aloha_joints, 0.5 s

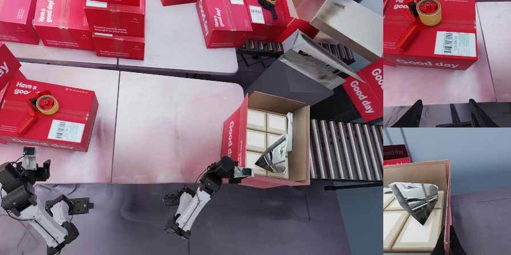R joints -37 49 69 -36 61 18, 74 -552 421, -15 -98 -13, -98 16 -7, 5. L joints 33 54 85 -85 25 30, 189 351 330, 67 -5 -74, -8 -100 -1, 62. Camera -9 -23 1415, 29 -25 -92, -8 -97 24
[0.584, 0.951, 1.487, -1.487, 0.430, 0.530, 0.65, -0.646, 0.849, 1.203, -0.624, 1.069, 0.306, 0.05]

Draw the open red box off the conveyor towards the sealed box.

[0.584, 0.951, 1.487, -1.487, 0.430, 0.530, 0.65, -0.643, 0.813, 1.120, -0.674, 1.136, 0.291, 0.00]
